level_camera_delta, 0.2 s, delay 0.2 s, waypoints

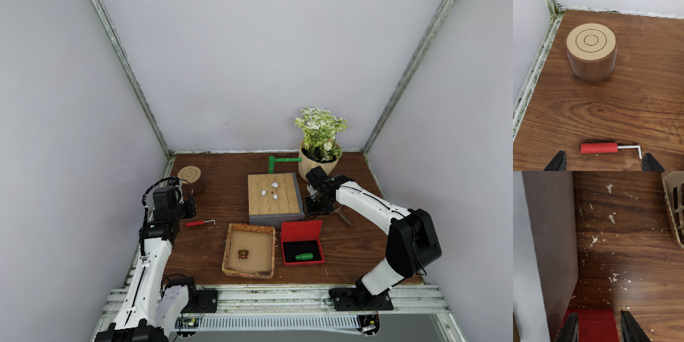R 229 765 421, -4 99 16, 100 3 7, 37. L -281 671 414, -9 64 76, 99 0 12, 60. Camera 873, -1 76 65, 100 1 0

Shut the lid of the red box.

R508499496500501497501 L501500501499500500501
